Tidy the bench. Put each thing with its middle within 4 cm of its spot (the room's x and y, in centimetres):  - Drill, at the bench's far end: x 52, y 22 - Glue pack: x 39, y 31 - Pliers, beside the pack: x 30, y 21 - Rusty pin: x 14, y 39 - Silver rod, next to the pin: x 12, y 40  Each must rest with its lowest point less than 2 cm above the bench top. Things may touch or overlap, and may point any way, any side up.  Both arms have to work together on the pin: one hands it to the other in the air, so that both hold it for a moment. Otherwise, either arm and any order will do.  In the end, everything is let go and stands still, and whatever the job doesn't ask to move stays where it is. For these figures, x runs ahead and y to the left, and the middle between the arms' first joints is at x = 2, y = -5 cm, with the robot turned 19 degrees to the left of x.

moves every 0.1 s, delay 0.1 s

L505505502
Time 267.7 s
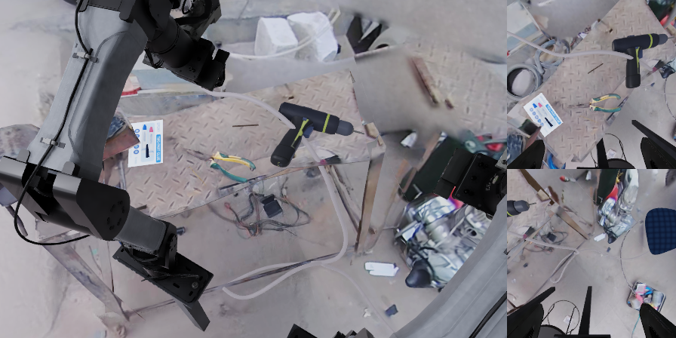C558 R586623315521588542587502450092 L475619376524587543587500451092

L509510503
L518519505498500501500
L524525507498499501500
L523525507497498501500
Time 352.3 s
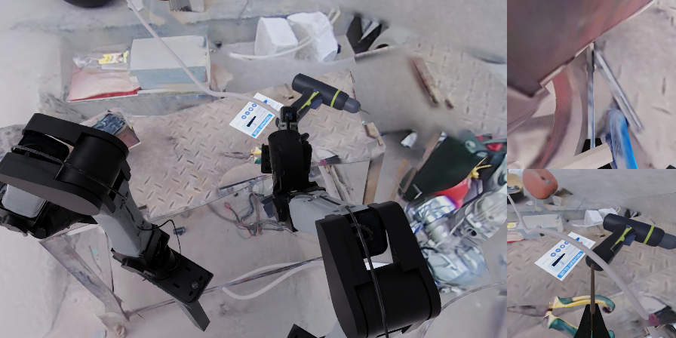C558 R520668379501543590600498500003 L411691350518571568598490484006

L503505497497500498495
L503505497497500498500
L503505497497500498505
L503505496497500499500
L503504496497500499500
L503504496497500499500
L503505496
L502505497
L503505496
L503505496497500499500
L503504496497500499500
L503504496497500499500
L503505496
L502505497
L503504496
L503505496497500499514
L503504496497500499509
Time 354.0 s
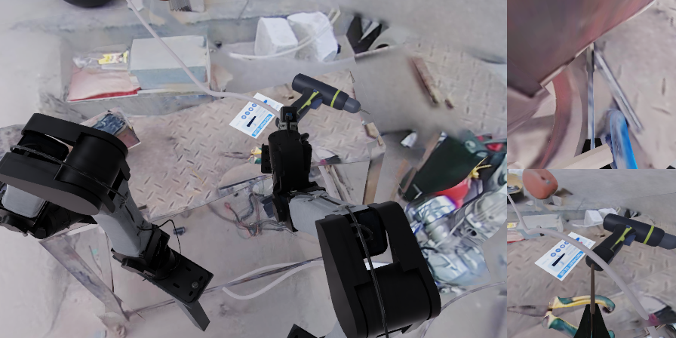C558 R520668379501543590600498500003 L411691350519571568598490484008

L503505496497500499500
L502505496497500499500
L502505496497500499500
L502505496497500499500
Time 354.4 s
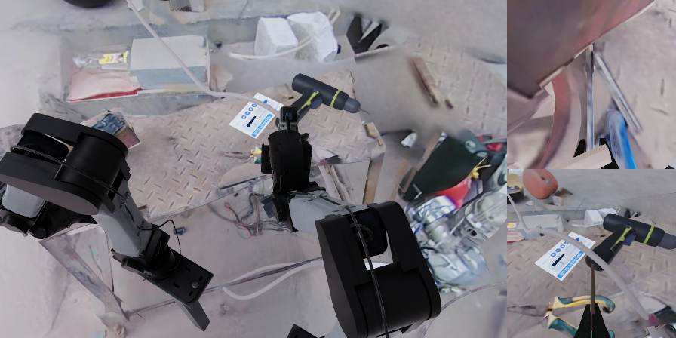C558 R520668379501543590600498500003 L411691350519571568598489484015

L502505496497500499500
L503506496497500499500
L503507496496500498500
L504508495496500498500
L504508495496500497500
L504508495496500498500
L504508495496500498500
L504508494496500499495
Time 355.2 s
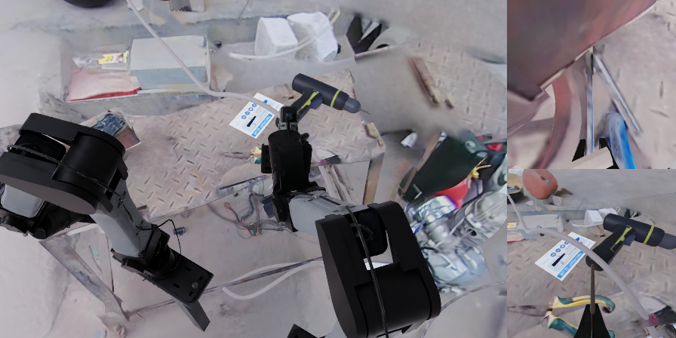C558 R520668379501543590600498500003 L412691351520570569598488484014

L504508494495500499495
L505508494495500498494
L505508494495500498495
L505508494495500498495
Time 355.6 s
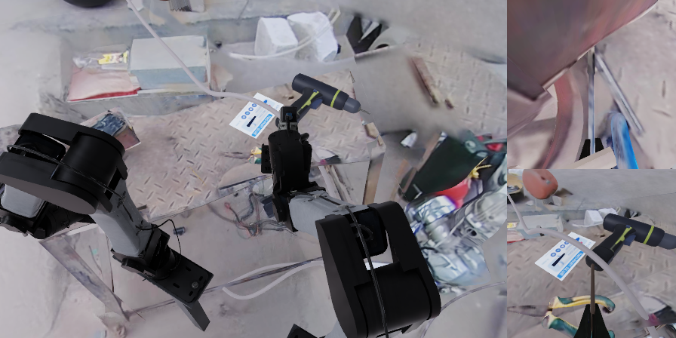C558 R520668379501543590600498500003 L411691351519570569598489484006

L505507494496500498495
L505507494496500498500
L505507494496500498505
L505508494495500499500
L505508494495500499500
L505508494495500498500
L506508494495500498500
L505507494495500498500
L505507494495500498500
L505507494496500498500
L505507494496500498500
L505507494496500498500
L505508494495500499500
L505508494495500499500
L505508494495500498500
L506507494495500498500
L504506492494501499500
L503504490494502499500
L501500486491506500500
L496496482490509503500
L490493478489512507500
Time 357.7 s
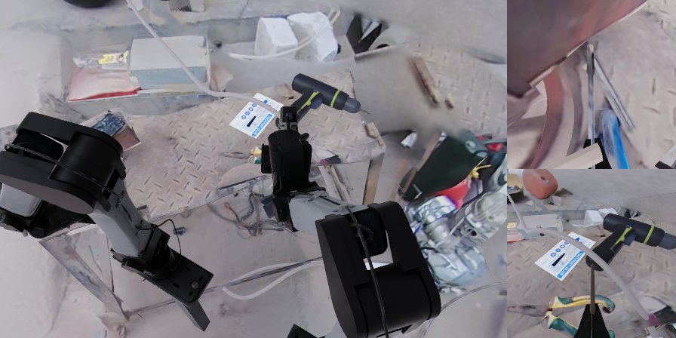C558 R520668379501543590600498500003 L413691349525572565597484481005

L486491476489513509500
L489490477490512510500
L494489480491509509500
L508490483494502507500
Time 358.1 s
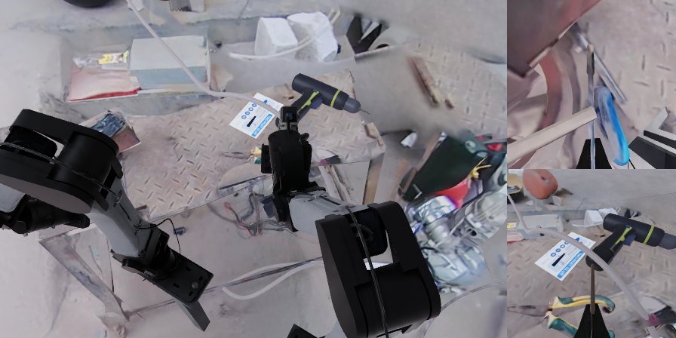C558 R520668379501543590600498500003 L412688343530579553594484471006

L516490486495497508500
L529492493497491505500
L539496499499487501500
L541500510499484498500
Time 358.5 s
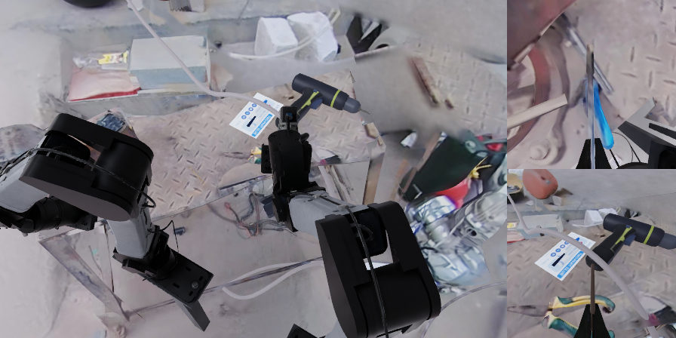C558 R520668379501543590600498500003 L416685340521583552596492474005

L536500522501484498500
L524500520501485496500
L523501522502484493500
L523503527502484494500
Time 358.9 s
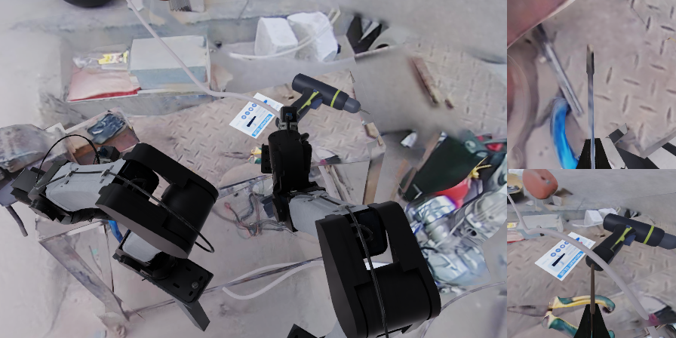C558 R520668379501543590600498500003 L427685346514583553598495483005

L523502525502484494500
L523503525500481492500
L522506526499480493500
L519506522499480493500
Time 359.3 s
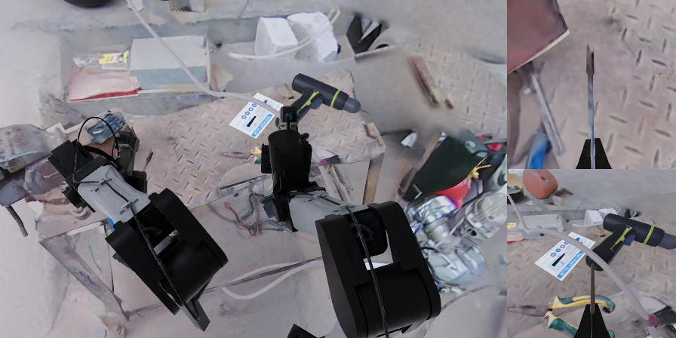C558 R520668379501543590600498500003 L435685357511581557599496487006

L516508521499477494500
L514509524500476496500
L509508517499479496500
L500513511500476497500
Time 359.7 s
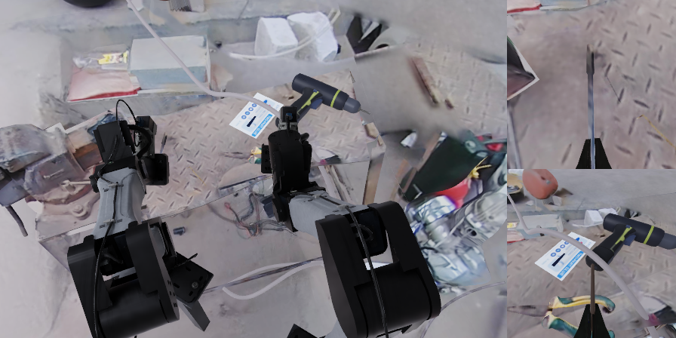C558 R520668379501543590600498500003 L444685367507579561600494497006

L496514512504476499500
L494517509506477501500
L490521502505478501500
L488522496502482501500
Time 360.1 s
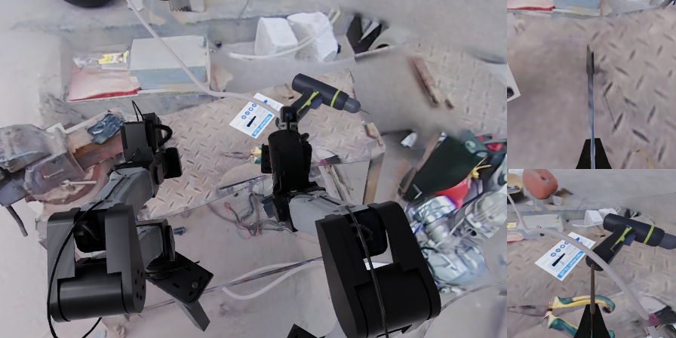C558 R520668379501543590600498500003 L447689373498575566599492513006

L489521493501487501500
L491520490499491501500
L493519487497494501500
L495517486495495501500
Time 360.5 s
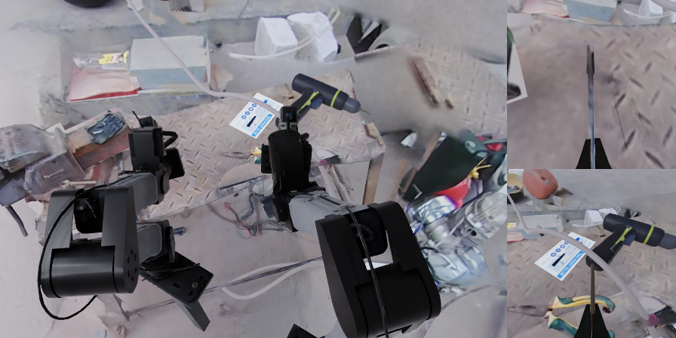C558 R520668379501543590600498500003 L445691375491570571597491522006

L496516485494496501500
L498506494497499500500
L500496503500502500500
L501497503
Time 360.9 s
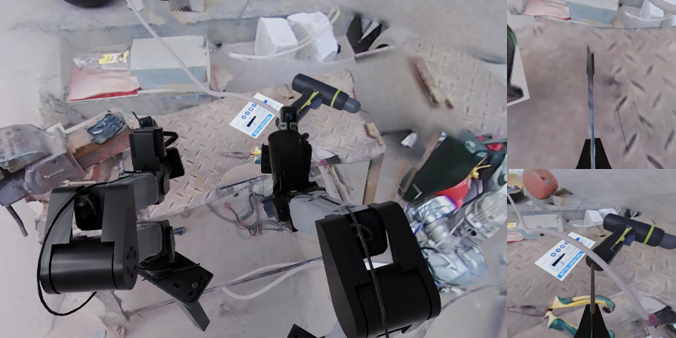C558 R520668379500543590600498500003 L445691376490570571597491523006

L501497503
L500498501
hold
hold
